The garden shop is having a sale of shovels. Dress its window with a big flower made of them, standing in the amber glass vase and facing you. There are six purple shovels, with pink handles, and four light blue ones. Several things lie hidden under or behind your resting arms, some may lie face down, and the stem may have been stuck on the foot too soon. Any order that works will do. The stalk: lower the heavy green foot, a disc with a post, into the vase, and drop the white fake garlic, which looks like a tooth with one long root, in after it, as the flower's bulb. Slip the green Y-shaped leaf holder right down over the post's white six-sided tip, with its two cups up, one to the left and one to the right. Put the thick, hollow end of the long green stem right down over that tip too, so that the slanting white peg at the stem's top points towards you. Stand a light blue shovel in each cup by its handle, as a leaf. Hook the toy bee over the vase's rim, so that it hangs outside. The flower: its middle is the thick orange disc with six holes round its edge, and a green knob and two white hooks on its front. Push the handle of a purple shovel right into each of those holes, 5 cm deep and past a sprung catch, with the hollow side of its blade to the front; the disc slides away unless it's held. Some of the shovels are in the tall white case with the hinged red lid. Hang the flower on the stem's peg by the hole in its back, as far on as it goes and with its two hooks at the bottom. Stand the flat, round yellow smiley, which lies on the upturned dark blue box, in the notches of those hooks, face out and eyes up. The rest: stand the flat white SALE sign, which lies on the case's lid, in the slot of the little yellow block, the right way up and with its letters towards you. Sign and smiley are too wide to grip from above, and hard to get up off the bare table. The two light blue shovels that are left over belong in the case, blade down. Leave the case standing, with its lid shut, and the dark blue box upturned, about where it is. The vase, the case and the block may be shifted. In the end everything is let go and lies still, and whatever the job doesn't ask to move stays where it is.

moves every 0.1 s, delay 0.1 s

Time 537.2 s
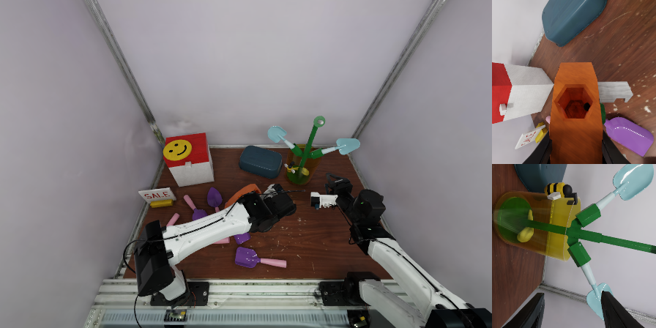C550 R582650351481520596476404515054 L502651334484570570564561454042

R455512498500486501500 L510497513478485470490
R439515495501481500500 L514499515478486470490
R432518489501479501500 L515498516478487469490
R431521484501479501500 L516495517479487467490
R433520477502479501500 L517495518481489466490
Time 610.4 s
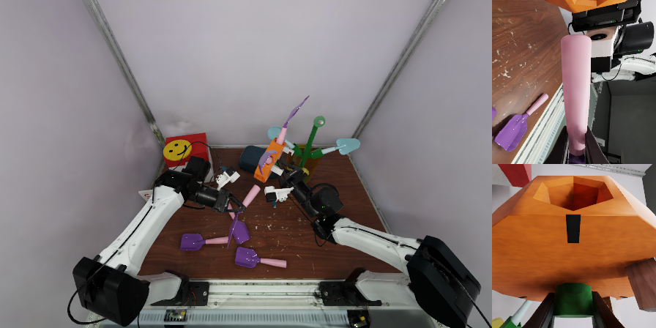C550 R529623349446476581501404472032 L499634314590541487535413464018

L503483503500500494490
L503484501501501494490
L503485500501501494490
L502487500502501495490
L501491500501501497490
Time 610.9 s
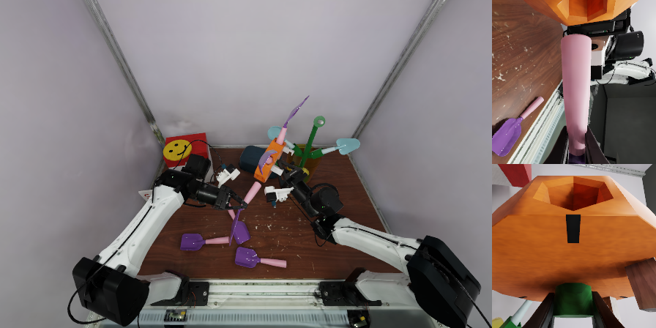C550 R529623349446476581501404472032 L500632315592538488532411466018

L500495500
L500498499
L499502499
L499503499
L499503499
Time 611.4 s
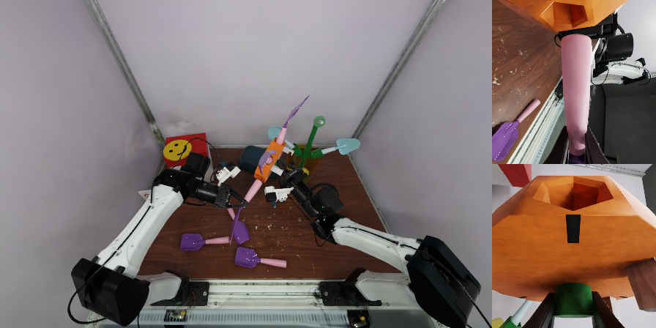C550 R529623349446476581501404472032 L500629315593535487529411465018

L500503499
L500503499
L499502500
L499502500
L500502500
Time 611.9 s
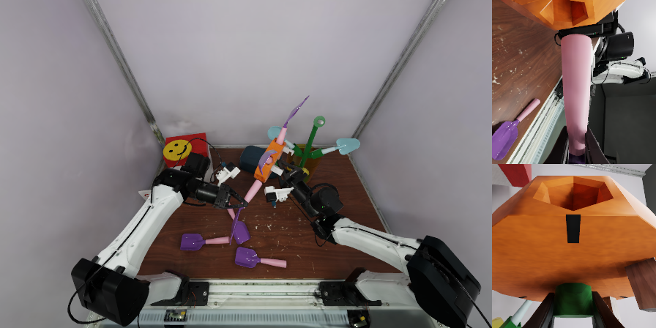C550 R529623349446476581501404472032 L500629315593536487529411465018

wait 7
L501502505
L502502509499500501490
L502502510
L504498510
L504494508
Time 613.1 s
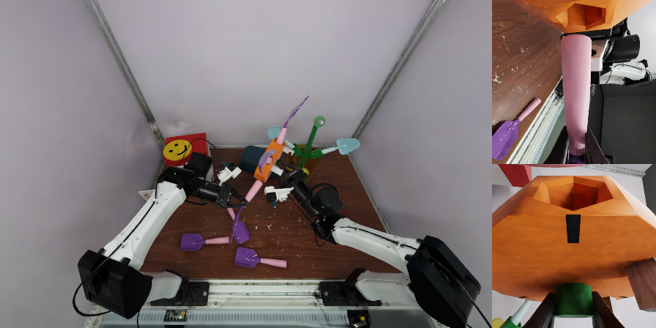C550 R529623349446476581501404472032 L501632317592536486530410468018

L504492507
L505492509
L506493509
L506494509
L505494507
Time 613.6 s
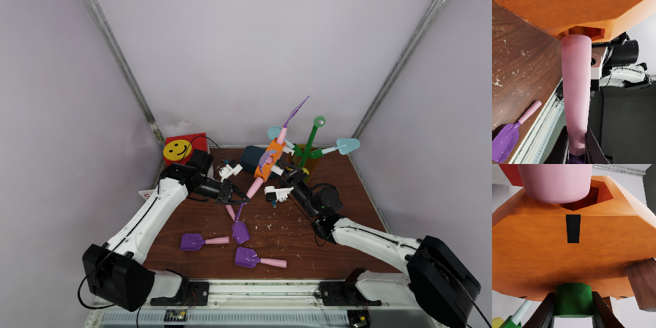C550 R529623350447476581501404472032 L502631319592536486530410468018

L504494506
R498500499 L503495505
R497500499 L503495504503500499490
R497500499 L503495504503500499490
R497500499 L503495504503500500490
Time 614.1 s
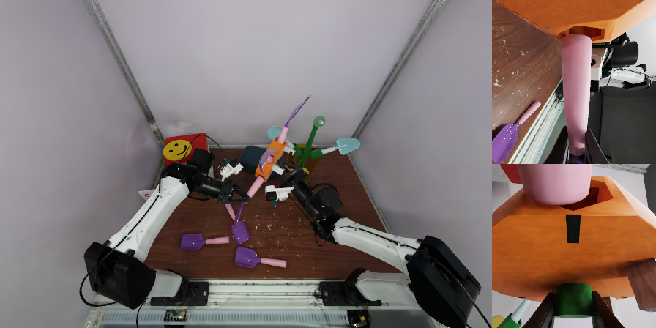C550 R530623350447476582501404472032 L502631320592536485530410469018

R497500499 L502495504503500500490
R497500498 L502495504504500499490
R496500498 L501496503503500499490
R496500498 L501496502503500498490
R496500498 L501496502503500498490
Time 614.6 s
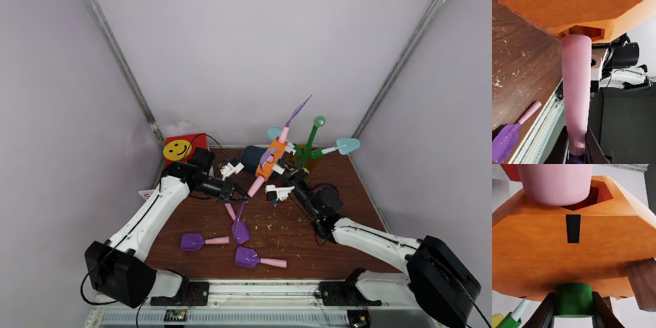C550 R530623350448476582501404472032 L503630320592537486531410469018

R496500498 L501497502503500498490
R496500498 L500497502503500499490
R496500498 L498497498503500498490
R496500498 L496497495503500498490
R496500498 L495497494503500498490
R496501498 L496498493503500499490
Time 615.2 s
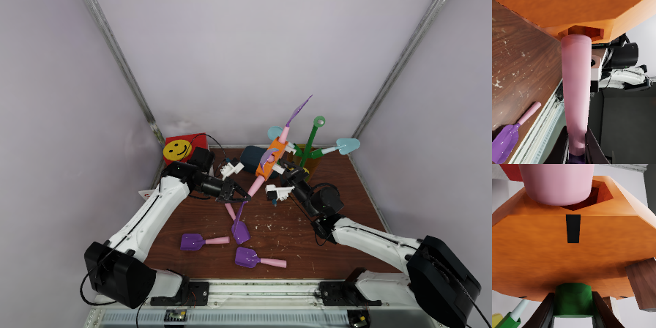C550 R530623350448475582501404472032 L503630321592536486531411467018

L495502492
R507502506499505500490 L496503492497500500490
R509502508499506500490 L498503494496501500490
R509502508499506500490 L500503496496501500490
R508502507499505500490 L501503498496501500490
R506502505499505500490 L500503498496501500490
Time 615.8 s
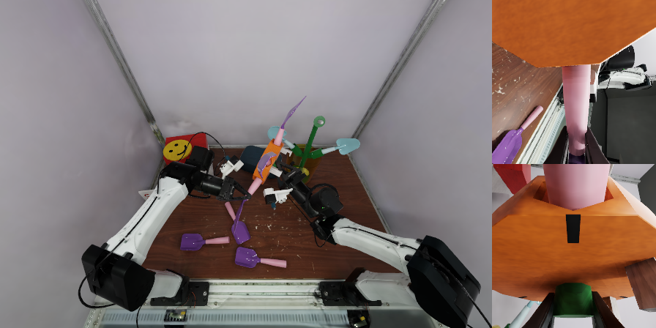C550 R527623348443475578503404472032 L503628322593536488530412463018

R505501504499504499490 L499503497495500501490
R503501503 L498502496495500501490
R502501502 L498502494495500501490
R502501502 L498502494495500501490
R502501502 L498502494495500501490
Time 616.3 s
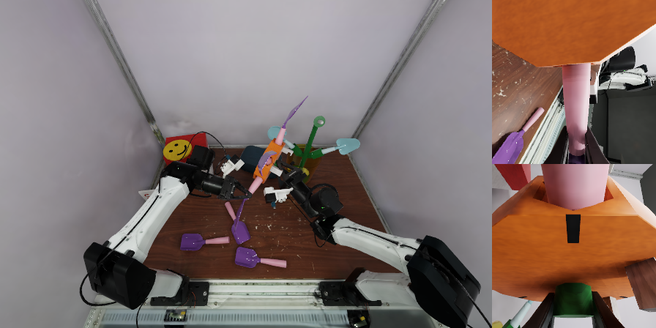C550 R528623349445475580502404472032 L503629323593536489529412462018

R502501502 L498502494495500501490
L498502494495500501490
L498501495496501500490
L499500495
R500497499 L500500497
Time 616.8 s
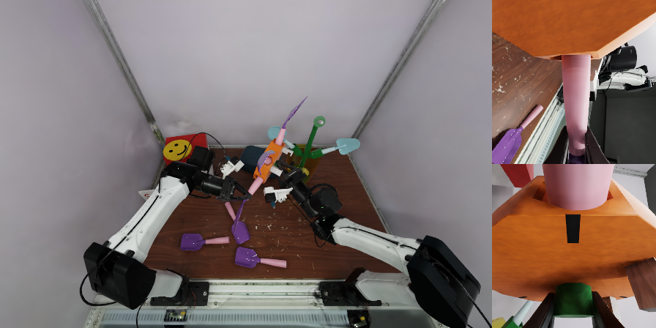C550 R528624349446477581501404473032 L503629322592537488531411466018

R500496499 L500499498
R500496499
R500496499
R500496499 L501498499
R500496499 L501498499
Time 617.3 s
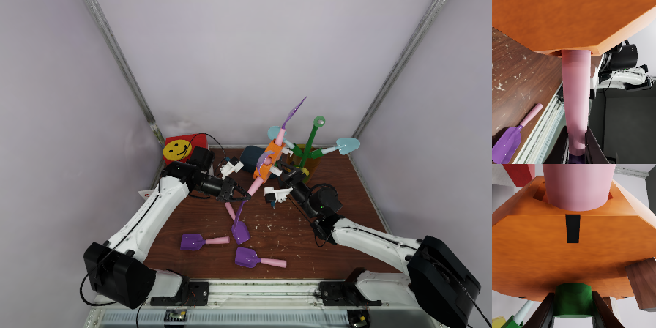C550 R528624349446478581500404473032 L503630321592537487531411466018

R500496499
R499497499
R499497499
R499498499
hold
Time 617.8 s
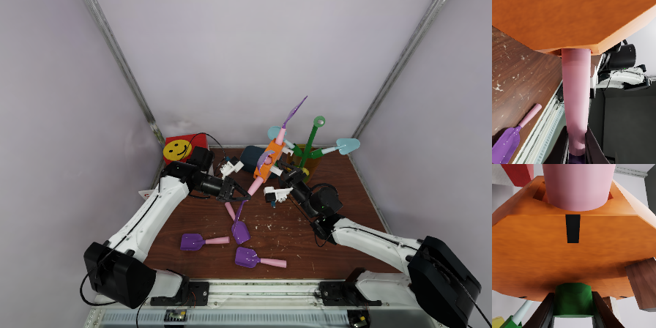C550 R528624349446477581500404473032 L503629321592536487530411466018

hold
R495501496500497500490 L502500503500500499490
R491504493500495498490 L503500507500500498490
R489504492500494498490 L505500510
R488504492500494498490 L506499513
R490504492500494498490 L507499514502499499490
R490504493500494498490 L507499514
R488505491500493498490 L508499516503499501490
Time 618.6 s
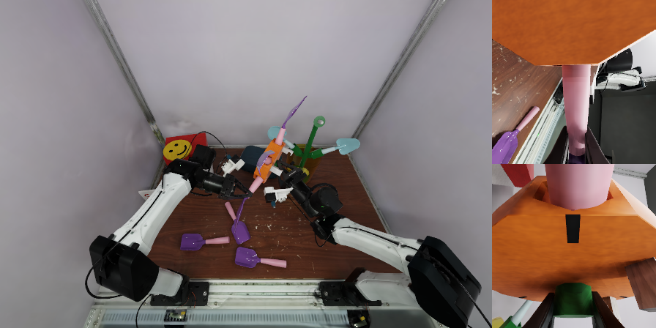C550 R528624349446477581500404473032 L504629323593533485527409467018

R487505490500493498490 L509499518503499501490
R486505490500492498490 L508499515504499501490
R485505489499492498490 L506500513504498501490
R484506488499491498490 L506500513504498501490
R484506488499491498490 L506500513504498501490
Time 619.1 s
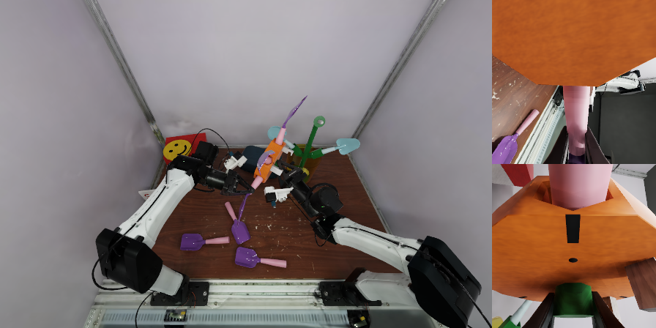C550 R528624349446477581500404472032 L506628326593533485526409468018

R482506487499490497490 L507500515504498502490
R481507486499489497490 L507500516504498502490
R482507486499490497490 L506501515505498502490
R483507487499491498490 L504502511504498502490
R482507486499490497490 L503502510505498502490
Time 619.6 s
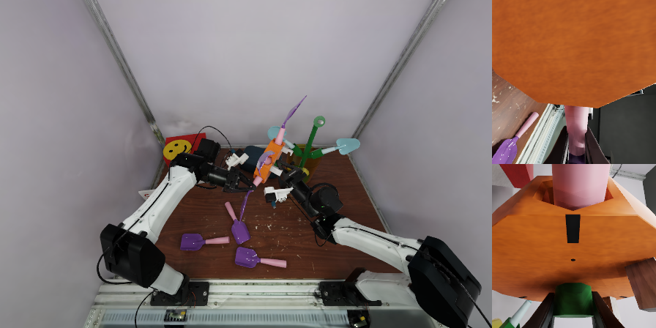C550 R528623349445477580500404472032 L507627329593532485526409468018

R482507486499490497490 L503502510505498502490
R482507486499490497490 L503502510505498502490
R482507486499490497490 L503502510505498502490
R482507487499490497490 L503503510505498502490
R483508487499490497490 L503503510505498502490
R483508487499490497490 L503503510505498502490
R482508487499490497490 L503503510505498502490
R482508487499490497490 L503503510505498501490
R487506491499493498490 L501502504502499501490
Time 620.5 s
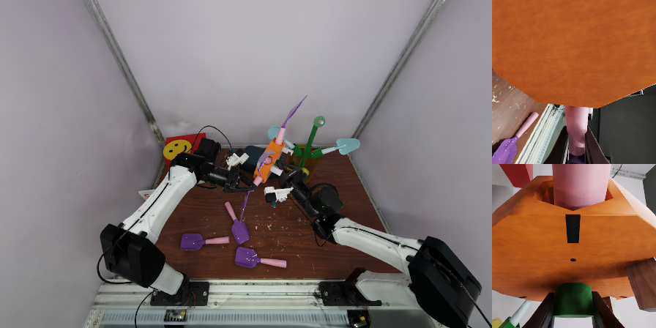C550 R528623349445477580500404472032 L507627329593533485527409468018

R491504494500495498490 L499501498500500500490
R496503498500498499490 L499501499500500500520
R500502501500500499490 L499501499500500500520
L487498501500500500517
R505499504 L475496502
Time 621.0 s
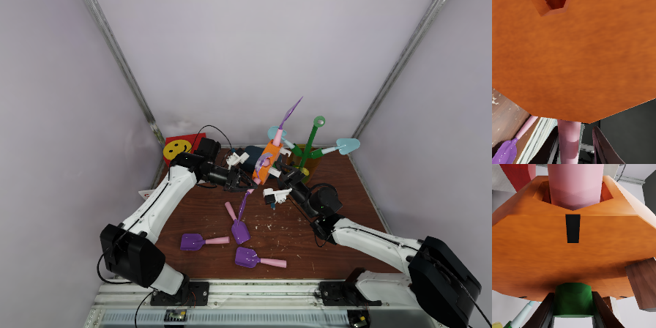C550 R526624348442478579499404472032 L508626329594532485526409467036

R507499506500504501490 L464502506495497506505
R507499506500504501490 L457511507490495511505
R508497506500504502490 L462533502482493519500
R508496506501504502490 L468551500475491526500
R517492498497504505490 L473562497472490532500
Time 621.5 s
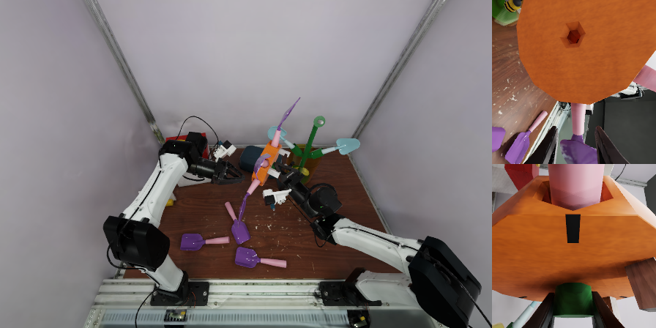C550 R526625348442479578498404473032 L496626336592537491533411469041

R524489490493503507490 L474565497471488535500
R540489477486503512490 L474568496470486538500
R552494468479503517490 L474569493470485539500
R554513467472504519490 L475570491471485541500
R549531471466503519490 L478569488473485542500
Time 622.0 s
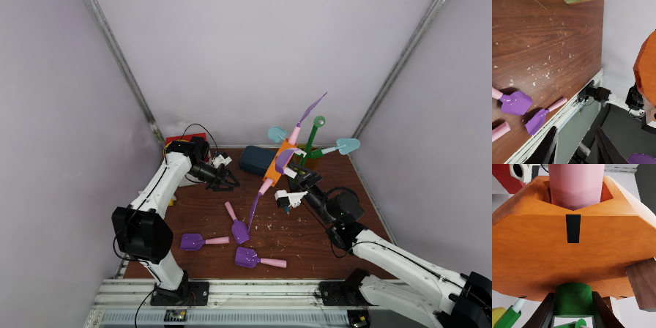C550 R538615339446477581511403479032 L489644338576564490564423497041

R540550480462504519490 L479566486477485544500
R535561487460504519490 L478564485480485545500
R529564493460505520490 L478561485484484546500
R528562496462506521490 L478559485487484547500
R524556501464508522490 L478555484492483548500
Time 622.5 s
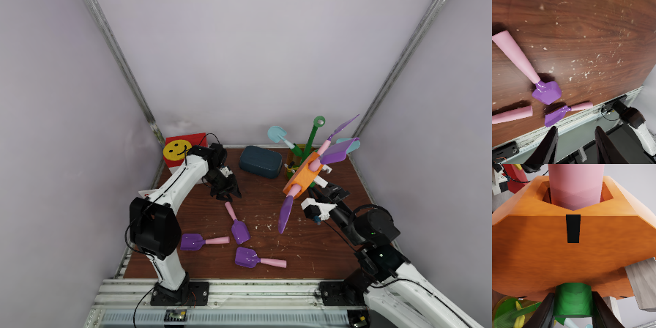C550 R553621328453492588536407511032 L488662336545588484589457518041

R521552504467509523490 L478551485496484548500
R515543506472508520490 L478546486503484548500
R512537507477508518490 L479541488508484547500
R508528506484506512490 L480535490514484546500
R505521505489504507490 L481529493519485543500
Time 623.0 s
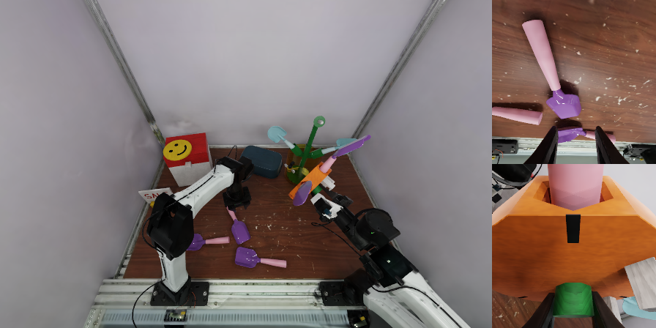C550 R559631328460509591558426533032 L492676331505599490596498529041

R504516504493503504490 L479522496520486538500
R504514503495502502490 L477517498519488533500
R503512502497502501490 L473510501514490525500
R503511502497502501490 L470507501509492520500
R502509502 L469505499505494517500
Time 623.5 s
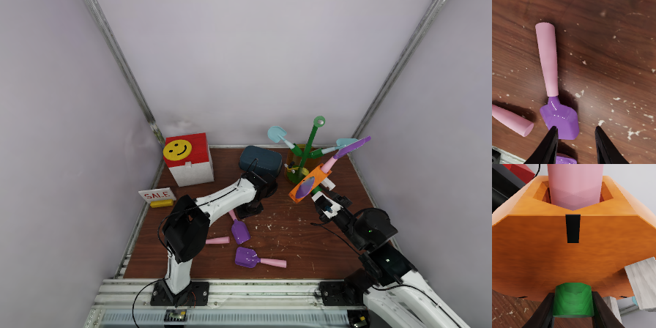C550 R560633328462513591562431536032 L496681330480598508590515540041

R501504501 L470505497502496515500
R501502501 L470505495500497515500
L471505494500498514500
L474503495500498513500
L480501497500499510500
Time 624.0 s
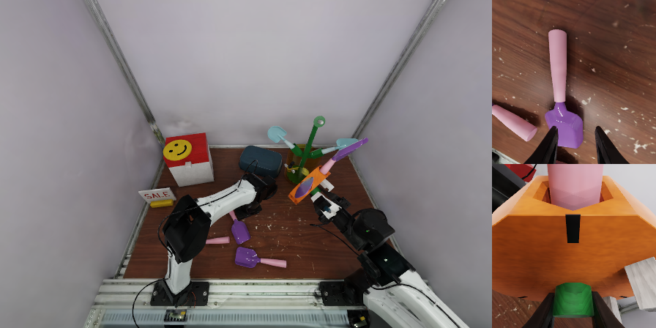C550 R560636328462515591563432538032 L493682330473596510588520544041

R500498501 L487499499500500507500
R500498501 L493499499500500504500
R500498500 L496500499
R500497500
R500497500
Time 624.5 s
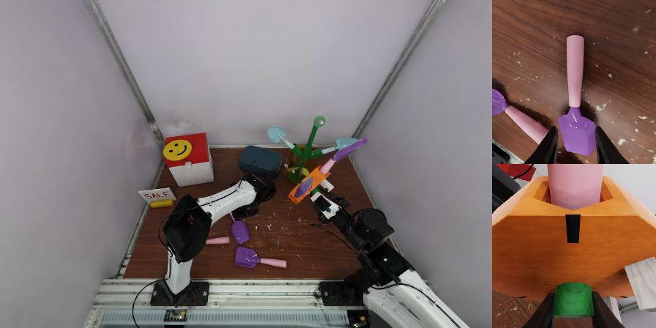C550 R560636329462516591563432538032 L489682329466593511586526544041

R500497500
R500497500
R500497500
R500497500
R500498500
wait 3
L498509501499501499500
L494518503
L492524505
L495524507500502498500
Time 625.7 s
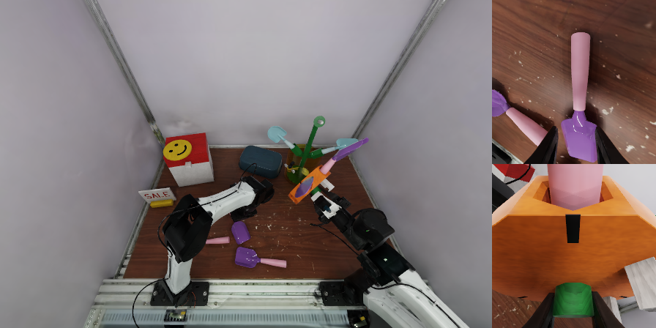C550 R560635329462515591563432537032 L486685328464593509585529544041

L499520509501503497500
L502517509502503496500
L503512509502502496500
L503510508502502497500
L503508507502501497500
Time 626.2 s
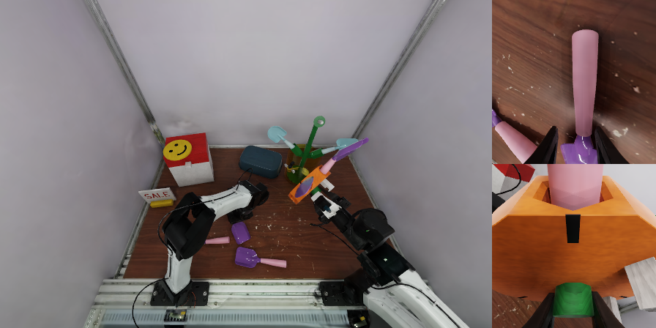C550 R560635329462515591563432537032 L483693329464593508585529543041

L502509506501501498500
L501509505
L501509506
L501508505
L502505505501501498500
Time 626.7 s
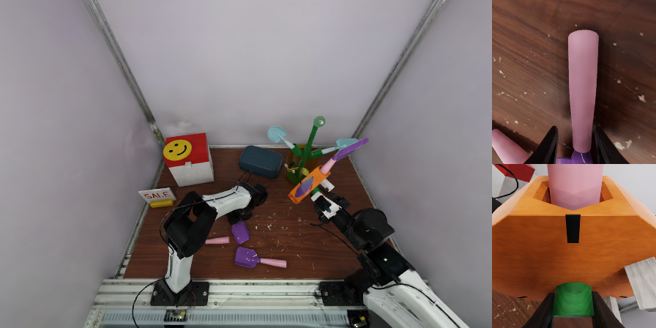C550 R560635329462515591563432537032 L482696330464593508585529543041

L503502505502501498500
L504501504501501498500
L503500504
L503500504
L503500503
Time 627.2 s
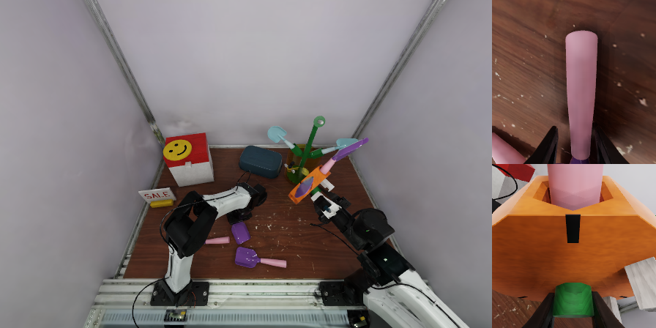C550 R560635329462515591563432537032 L482697330465593508586529543041

L503500502
L502500501
L502499501
L501499500500500499460
L501499500500500499460
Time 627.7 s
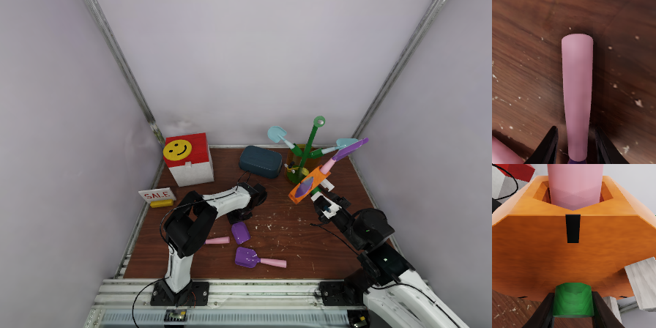C550 R560635329462515591563432537032 L483697331466593509586528542030

L501499501501500499482
L500499501501500500483
L500499500501500500483
L500499500500500500483
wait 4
L501485500500501499490
L501470499499501498490
L506455496496505492490
L510442493494508487490
L514438486490513480490
